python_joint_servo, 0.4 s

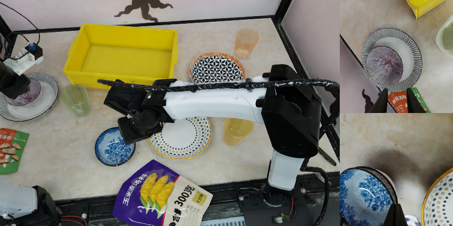R joints 63 106 77 -39 0 44, 195 69 81, 17 32 -93, 34 -91 -25, 3. L joints 11 88 73 -52 1 54, 349 377 152, 38 7 -92, -61 -73 -31, 25. Camera -117 -1 715, 50 -6 -86, -11 -99 0
right.servo_j([1.100, 1.851, 1.336, -0.681, -0.003, 0.770])
right.gripper.move(0.003)
left.servo_j([0.199, 1.541, 1.276, -0.911, 0.021, 0.940])
left.gripper.move(0.025)

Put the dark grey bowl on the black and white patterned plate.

right.servo_j([1.099, 1.822, 1.439, -0.815, -0.003, 0.769])
right.gripper.move(0.000)
left.servo_j([0.185, 1.535, 1.264, -0.925, 0.028, 0.924])
left.gripper.move(0.026)
